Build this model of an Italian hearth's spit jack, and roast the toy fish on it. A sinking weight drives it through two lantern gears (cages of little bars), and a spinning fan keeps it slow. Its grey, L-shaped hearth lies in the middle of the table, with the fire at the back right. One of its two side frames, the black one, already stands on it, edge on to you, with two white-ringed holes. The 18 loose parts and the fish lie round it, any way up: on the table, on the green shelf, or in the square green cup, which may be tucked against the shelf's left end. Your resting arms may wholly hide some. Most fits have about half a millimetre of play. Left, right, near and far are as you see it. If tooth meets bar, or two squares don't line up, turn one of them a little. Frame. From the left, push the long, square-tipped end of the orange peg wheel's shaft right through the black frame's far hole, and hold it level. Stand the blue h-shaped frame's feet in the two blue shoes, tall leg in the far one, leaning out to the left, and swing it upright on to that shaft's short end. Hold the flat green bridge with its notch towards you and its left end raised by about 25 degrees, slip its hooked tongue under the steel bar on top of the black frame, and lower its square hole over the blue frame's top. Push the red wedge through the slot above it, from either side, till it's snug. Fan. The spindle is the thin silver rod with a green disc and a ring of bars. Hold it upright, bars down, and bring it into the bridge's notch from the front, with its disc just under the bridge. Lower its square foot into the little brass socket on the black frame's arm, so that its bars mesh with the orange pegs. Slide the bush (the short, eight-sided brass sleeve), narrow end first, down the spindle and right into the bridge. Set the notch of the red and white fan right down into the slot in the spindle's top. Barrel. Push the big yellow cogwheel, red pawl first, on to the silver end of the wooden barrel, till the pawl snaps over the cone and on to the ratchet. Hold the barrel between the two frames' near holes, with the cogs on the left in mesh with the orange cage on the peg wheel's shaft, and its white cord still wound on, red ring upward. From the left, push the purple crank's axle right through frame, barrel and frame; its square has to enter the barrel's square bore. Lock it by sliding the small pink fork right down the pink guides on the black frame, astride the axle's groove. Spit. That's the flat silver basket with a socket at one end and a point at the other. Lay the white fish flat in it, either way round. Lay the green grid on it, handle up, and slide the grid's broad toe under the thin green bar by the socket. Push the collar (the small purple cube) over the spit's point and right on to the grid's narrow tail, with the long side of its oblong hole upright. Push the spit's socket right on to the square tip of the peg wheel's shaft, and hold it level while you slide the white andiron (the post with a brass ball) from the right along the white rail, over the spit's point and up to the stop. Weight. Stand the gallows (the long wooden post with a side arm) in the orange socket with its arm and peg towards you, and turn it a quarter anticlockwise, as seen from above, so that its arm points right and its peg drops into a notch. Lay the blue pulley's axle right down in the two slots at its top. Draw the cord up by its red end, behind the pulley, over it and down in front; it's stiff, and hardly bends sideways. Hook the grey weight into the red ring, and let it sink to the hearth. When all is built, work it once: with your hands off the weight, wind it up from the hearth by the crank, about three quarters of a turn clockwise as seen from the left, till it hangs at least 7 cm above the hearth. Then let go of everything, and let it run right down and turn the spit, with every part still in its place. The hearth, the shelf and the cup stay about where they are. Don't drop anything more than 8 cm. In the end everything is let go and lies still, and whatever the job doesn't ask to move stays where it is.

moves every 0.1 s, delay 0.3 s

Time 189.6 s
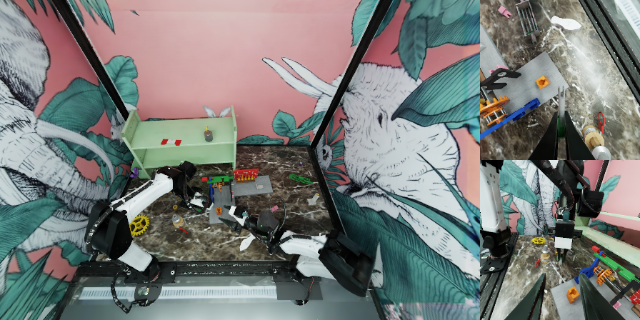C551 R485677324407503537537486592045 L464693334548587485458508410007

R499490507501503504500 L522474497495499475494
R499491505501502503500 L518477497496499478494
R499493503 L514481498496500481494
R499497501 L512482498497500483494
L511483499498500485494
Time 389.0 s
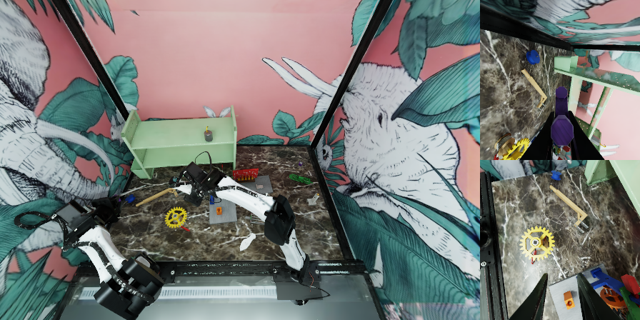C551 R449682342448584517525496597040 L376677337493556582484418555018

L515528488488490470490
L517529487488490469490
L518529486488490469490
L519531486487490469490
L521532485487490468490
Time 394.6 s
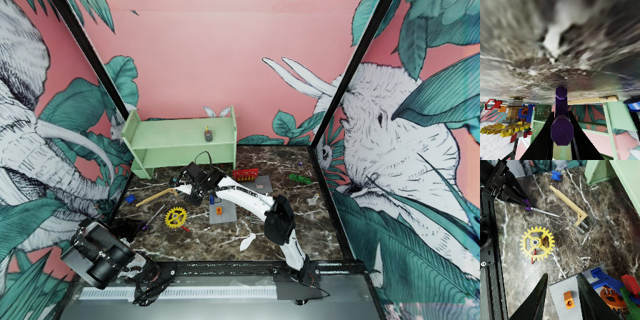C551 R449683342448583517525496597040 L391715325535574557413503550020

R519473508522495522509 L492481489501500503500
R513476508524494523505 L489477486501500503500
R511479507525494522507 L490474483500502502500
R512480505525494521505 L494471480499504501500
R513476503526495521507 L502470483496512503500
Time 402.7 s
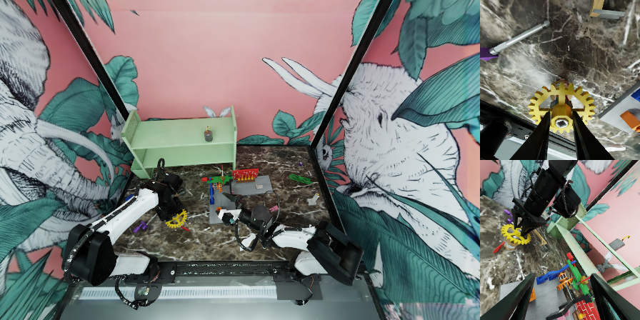C551 R483677335414504550536434566077 L430704329497600501578501562029

L500500500500500500474
L500488499
L500477499
L500466499
L501460499
L500471497
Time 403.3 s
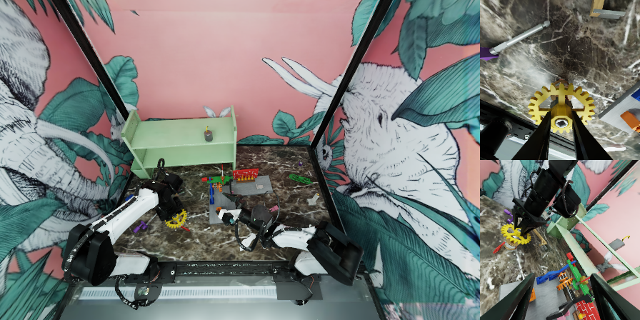C551 R483677335414504550536434566077 L430703329497600501578501562028

L499483494
L499492492
L499493495
L500493497
L501493498
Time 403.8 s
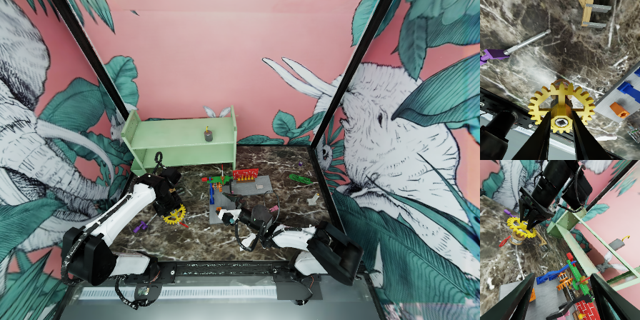C551 R483677335414504550536434566077 L430694330497600501578501562028

L501493499
L501493501
L501495501
L501498501
hold
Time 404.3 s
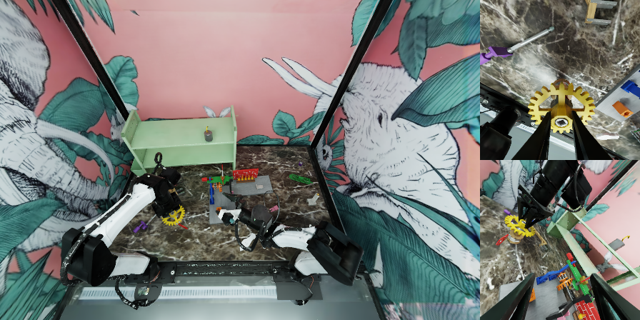C551 R483677335414504550536434566077 L429693329497600500578502562028

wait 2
R501500501500501501508 L504486502500499497490
R502500502500502501508 L508471503501498494490
R503500503500502501505 L511461504501497491490
R503500502 L517461502500495487490
R502500502 L521465498498494483490
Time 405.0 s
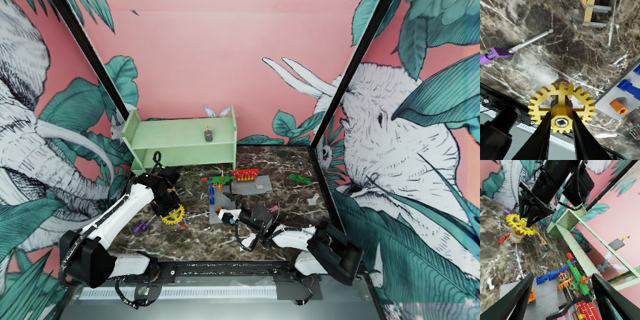C551 R483677335414504551536434566083 L430690330498600502578500563028

R502500501 L518476496496495485490
R502500501 L522480497495494482490
R502500501 L526481499495494479490
R502500501 L531482502495493476490
L534484505495493474490
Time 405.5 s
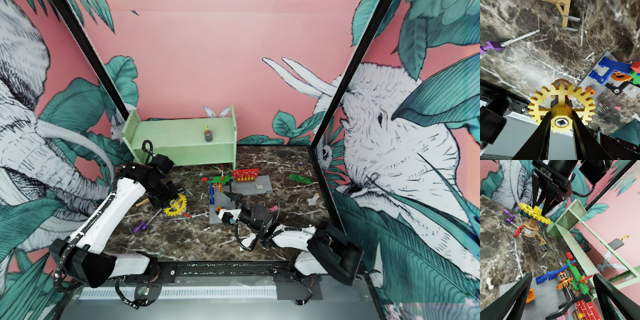C551 R483677335414504551536434566085 L435674332512599508574485566028

L535490507493493472490
R501502501 L535493510493493471490
R501503500 L536497514494493470490
R501504500 L536501515494494470490
R501505500 L535506514493495470490
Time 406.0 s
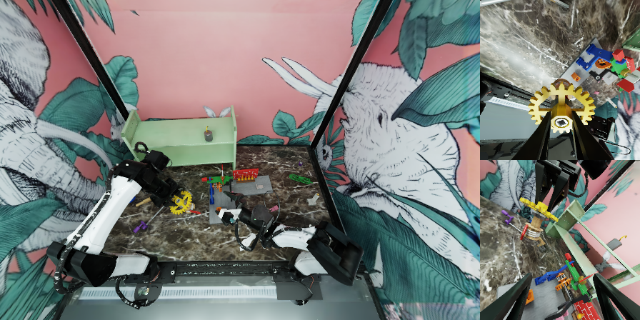C551 R483676336414502552537434565085 L443669332535593505562473574028

R501505499 L533505515493496470490
R500504499 L527502513496498475490
R500502499 L525500513497498476490
L523498512498499477490
L521499510497499477490
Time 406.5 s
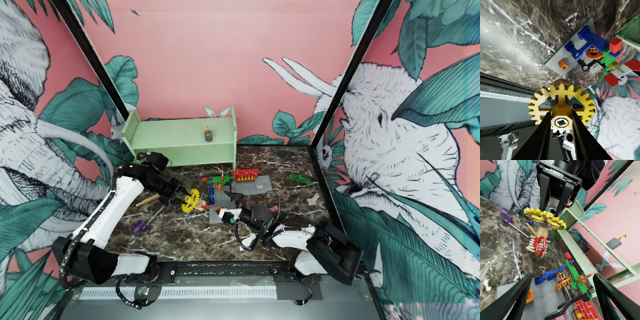C551 R483676336415503552538434565085 L452671335561579502544464582028

L518497509498500481490
L517494508498500481490
L516491508498500480490
L515490507497500479490
L515489506497500479490
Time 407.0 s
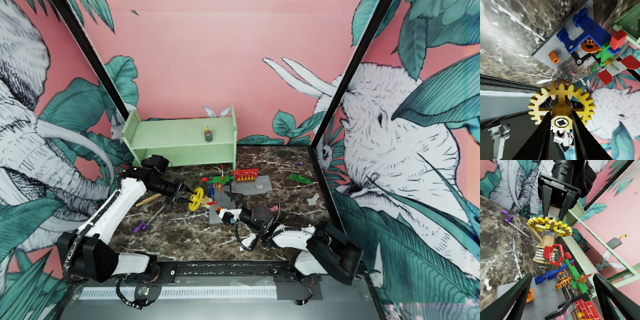C551 R483676336415503552538434565085 L456672337572570502536460584028

L513490505498501483490
L511492504499502486490
L509493503499502489490
L507495502499502490490
L507496502499502491490
